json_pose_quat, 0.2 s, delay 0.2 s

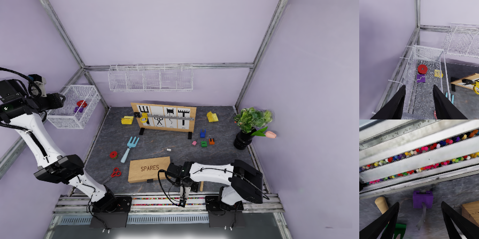R 85 -103 30, 0 -2 -100, 26 96 -2, 78. L 388 525 438, 85 15 -50, 17 -99 -1, 50. Camera -120 -66 886, 63 0 -77, -1 -100 -1
{"right": {"position": [0.085, -0.103, 0.030], "rotation": [0.003, 0.133, 0.991, -0.009], "gripper": 0.078}, "left": {"position": [0.388, 0.525, 0.438], "rotation": [0.044, -0.864, -0.071, -0.496], "gripper": 0.050}}

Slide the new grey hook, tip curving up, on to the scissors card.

{"right": {"position": [0.087, -0.099, 0.017], "rotation": [0.006, 0.136, 0.991, 0.000]}, "left": {"rotation": [0.045, -0.864, -0.070, -0.496], "gripper": 0.049}}
